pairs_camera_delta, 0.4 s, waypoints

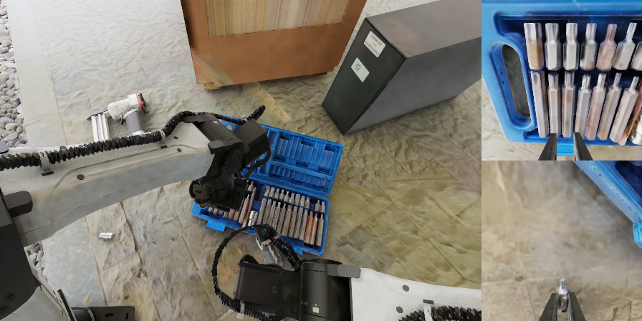R 80 255 471, -6 39 92, 92 -34 20, 10. L -46 100 531, -3 51 86, 96 26 -11, 15. Camera 566, 1 -49 -87

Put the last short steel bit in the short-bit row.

R: position x=+46 y=-94 z=-16 rotation rx=-0.1 ry=+10.7 rz=+19.7 grip=-10 | L: position x=-139 y=+11 z=-45 rotation rx=+0.9 ry=-3.2 rz=-7.7 grip=+30
